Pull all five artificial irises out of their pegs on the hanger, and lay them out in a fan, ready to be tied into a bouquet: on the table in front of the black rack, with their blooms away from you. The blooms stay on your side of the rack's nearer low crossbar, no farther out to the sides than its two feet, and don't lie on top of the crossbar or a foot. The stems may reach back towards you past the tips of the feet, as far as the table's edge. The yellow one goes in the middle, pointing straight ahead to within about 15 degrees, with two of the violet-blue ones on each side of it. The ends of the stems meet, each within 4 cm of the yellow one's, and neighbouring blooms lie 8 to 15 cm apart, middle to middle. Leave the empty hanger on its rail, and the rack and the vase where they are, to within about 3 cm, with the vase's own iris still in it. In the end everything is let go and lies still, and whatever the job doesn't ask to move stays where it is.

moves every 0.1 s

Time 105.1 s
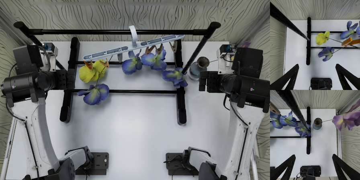C570 R570664319501588548600500498095 L433664322500588547600500499095

R495502506508499497494 L503501502506502500494
R491505511516498493494 L507502504513504499494
R481506515530496488486 L513503504523507499485
R476499521542496485489 L518498505532509499488
R472495523549496486483 L522495505538511500481
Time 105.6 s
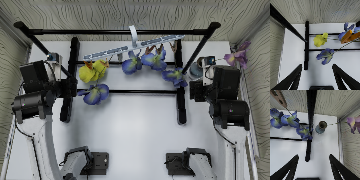C570 R561674319503575566599489507076 L436671320503579561600500495075

R473491526551498488489 L522492506541512501487
R473490528550499491483 L523492506542513502481
R474488527548501494489 L524491505543514503487
R478482527545502498484 L525492501543514504479
R480478527542503501490 L525493497543514504486
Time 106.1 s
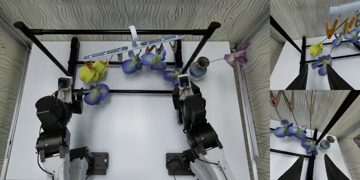C570 R547684325501537593596474509051 L444679316511546588599506484044

R484476530537503502484 L523493496538512504484
R485477532533502503489 L520492495533511504491
R490484540523502502488 L514487499523508503495
R493488545517501502494 L508484501515505502500
R498483545514501503500 L505481502510503502500
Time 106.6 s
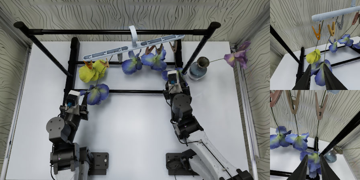C570 R542693339503521598595470504032 L449681314518519596597515479032

R501478543512501503500 L505486501507503501500
R499466538514500504500 L504491500505502501500
R497465534513499504500 L503493500504502501500
R498475526509498502500 L503495500503502501500
R499482522507499501500 L502497500
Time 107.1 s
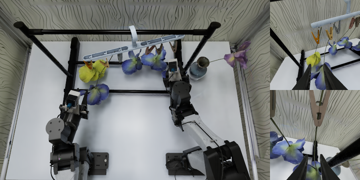C570 R543691351505516599596471500032 L450678314520515597596517478032

R498483515506499501500
R497484510506499501500
R497483506506499501500
R498483505505499501500
R498485505505499501500
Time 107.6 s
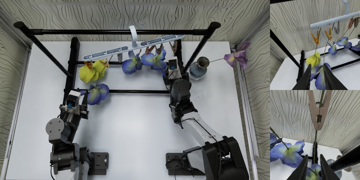C570 R543690353504514599596471500032 L450678314521514597596518477032

R498485505505499501500
R499487504504499501500
R499491503
R500497501
R500499500
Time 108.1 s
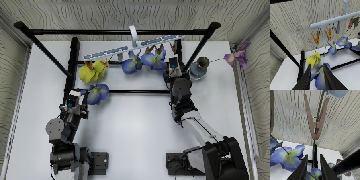C570 R543687354503511599596472500032 L450678314521514597596518477032

R500501500
hold
R500501500500500500468
R500501500500500500468
R500501500500500500487
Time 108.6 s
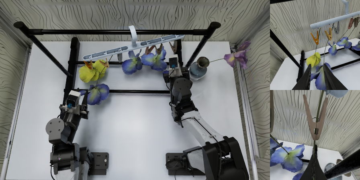C570 R543687354503510599596473500002 L450678314521514597596518477032

hold
hold
hold
R498506499499500503499
R496510499498501506499
R492519498497501510499
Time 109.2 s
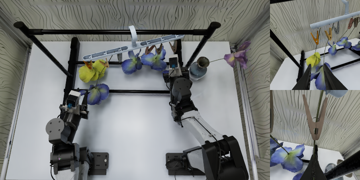C570 R542687355502510599597474500002 L450678314521514597596518477032

R491527497496501514499
R489534495492500519499
R489538493488499523499
R492533492485498527499
R492530492483497530499
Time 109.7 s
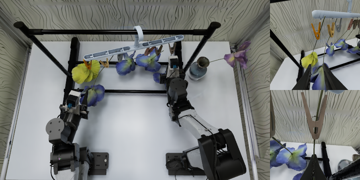C570 R537694355495516599600498505002 L450678314521515597596518477032

R493526490482498532499
R494517489483499534499
R495509488484501536499
R494503488485502537499
R492505484482502538499
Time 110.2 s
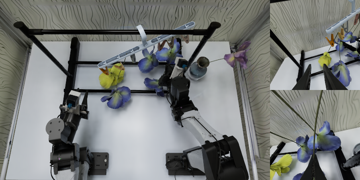C570 R535699352487529595594533503002 L450678314521515597596518477032

R491510479479502537499
R488513466475499528499
R486514456473496519499
R483511446478487500499
R481511441483479485499
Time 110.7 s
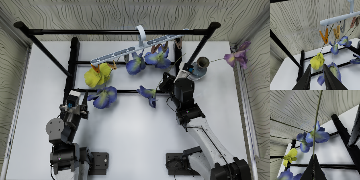C570 R531698340473545585581558495002 L450678314521515597596518477032

R478514440489470472499
R479515443493465464499
R481514449498462461499
R482511453501460460499
R485508461502464466499
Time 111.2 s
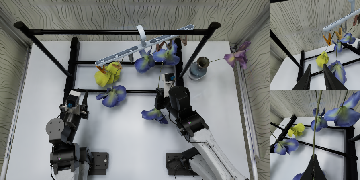C570 R522700322460560570592523533002 L450678314521515597596518477032

R487505468503469472499
R494505477502480481499
R498505484500488488499
R501503489499494493499
R502501493499497496499
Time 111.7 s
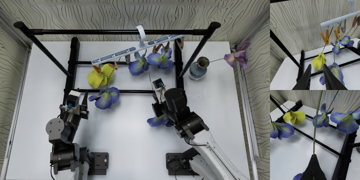C570 R519701317458566563585505552002 L450678314521515597596518477032

R501500494499498498499
R501499494
R500499495
R500498497
hold
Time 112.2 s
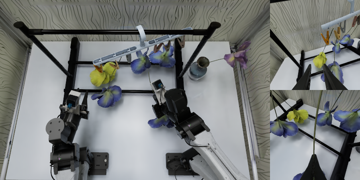C570 R520701315458567562585504553002 L450678314521515597596518477032

hold
hold
hold
hold
R496502491502489491499
R492504482504477482499
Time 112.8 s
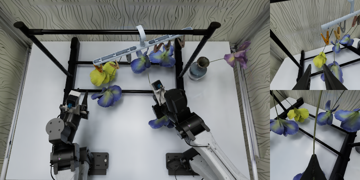C570 R519701314458568560582501557002 L450678314521515597596518477032

R487507469507460471499
R486510462508449463499
R486513458508443460499
R487516457508440460499
R491520458507439461499
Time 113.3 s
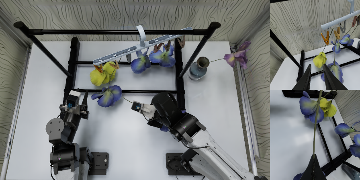C570 R511701301454579540525468591002 L450678314521515597596518477032

R494521460507439461499
R496523462506438463499
R497525464506437464499
R500530468506437465499
R500534470506437466499
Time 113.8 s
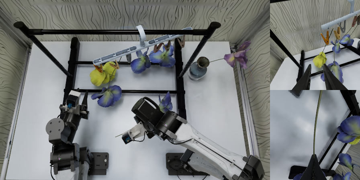C570 R505708288468593517441466573002 L450678314521515597596518477032

R500546475505441469499
R499556479504446472499
R503560486502462478499
R508563490501475484499
R511555495500487490499
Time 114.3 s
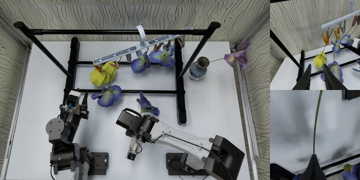C570 R502726281487599508406485529002 L450678314521515597596518477032

R511547497500493493499
R510537497500496495499
R512533496499498494499
R513524495499499494499
R513518495499499494499
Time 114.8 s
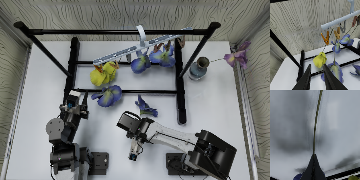C570 R502736281488599508404486525002 L450678314521515597596518477032

R514513495499500494499
R515512494498500494499
R516513493498500493499
R517513492497500493499
R515511493498500494499
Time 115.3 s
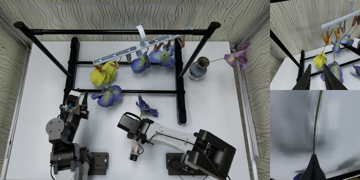C570 R503738281489599508404488525002 L450678314521515597596518477032

R510506496498500495499
R506502498499500497499
R503501499
R502500499
hold
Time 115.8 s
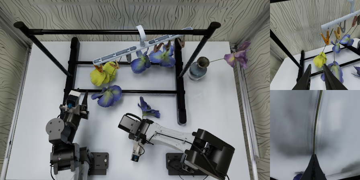C570 R505740280493599507404491525002 L450678314521515597596518477032

hold
hold
hold
hold
R499499500500500501515
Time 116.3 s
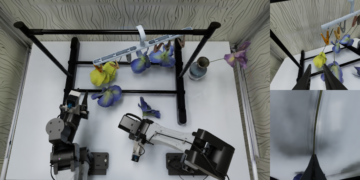C570 R506740280493600507404492525003 L450678314521515597596518477032

R499499500500500501515
R499499500500500500512
hold
hold
hold
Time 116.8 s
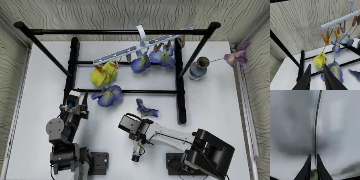C570 R506740280493600507404492525016 L450678314521515597596518477032

R501490500
R503481499499500499500
R502461500499505502505
R499443502500511506505
R503431513502528521508 L502503498497496500500
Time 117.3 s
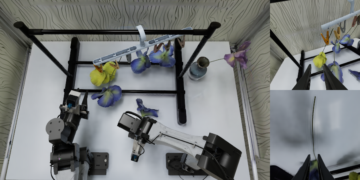C570 R505728281489599508405487529021 L450678314520515597596518477032

R509427523503543533506 L504507496494493500500
R521435532502554542508 L509509492491489500500
R524446533502557546505 L506507490490484500500
R528459534500556548500 L507504489491482501500
R525461539501555552500 L503504490491480502500
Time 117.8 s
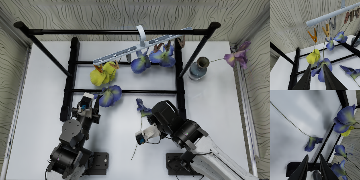C570 R517705293456582536462446576030 L462680310522525595595516474032

R528457546504554556500 L504506493493477504500
R530453548507553559500 L506507495495475506500
R536448549510551561500 L519510509499477510500
R541447549512548563500 L528511523502479513500
R549447546514546563500 L514511538504481509500
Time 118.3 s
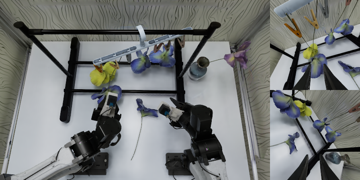C570 R537694310458547578559449563030 L476690311502538592594532485032

R555448543516543563500 L504506544506487503500
R550454535516534555500 L492497542508491496500
R543459528516527546500 L492497539507495496500
R523466518514514530500 L498505531503500499500
R509471510512506518500 L501508527
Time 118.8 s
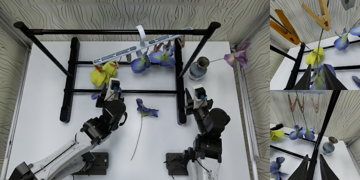C570 R555687321479523595597490523030 L473693327489534593594533499032

R501475505511501509500 L501508521501502500500
R500480503510500505500 L500508517
R500483503509500503500 L501507510
R500485502508500501500 L501505505
R500486502507500500500 L502503502
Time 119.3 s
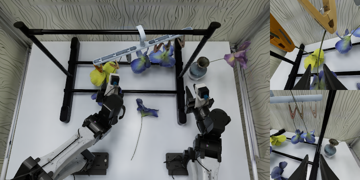C570 R555685322478518596597496523030 L472694331490533594595533499032

R500487501506500499500 L500504501
R500491501505500499500 L500505501
R500495500 L499506501
L499504500
L499502500
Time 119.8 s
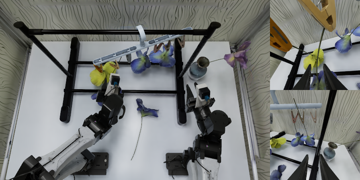C570 R555681322478512597597494523030 L473695332491533594594533497032

hold
hold
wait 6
L500500500499499500468
L500500500499499500468
L500500500499499500488
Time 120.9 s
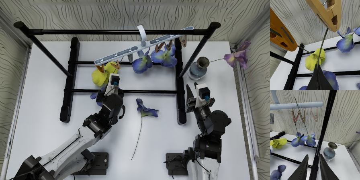C570 R555681322478512597597494523030 L472695332491533594594533498001

hold
hold
hold
L501504500500500500500
L502507499
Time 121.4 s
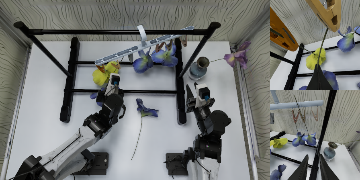C570 R555682322478513597597494523030 L473696332490534594594533498001

L500519497501498501500
L497531494500497503500
L493538493494496513500
L490540492487496523500
L492527493485500530500
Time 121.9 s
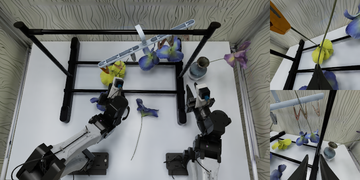C570 R555682322478513597597494523030 L471707331483540590589546497001

L495513494484505532500
L498504491482512533500
L500505487478518534500
L502505481474525533500
L505503477472530530500
